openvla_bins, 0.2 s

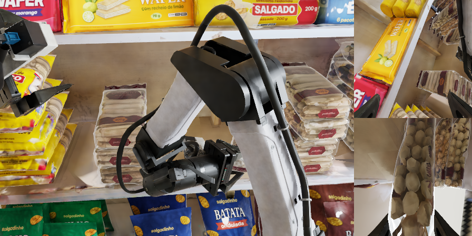R 141 97 697, 83 -8 55, 17 -91 -39, 51. L -193 -91 481, 62 -29 73, 37 93 5, 91. Camera 534, 0 -85 -52

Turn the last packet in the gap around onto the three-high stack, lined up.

128 128 128 128 128 129 122 128 128 128 128 128 128 255
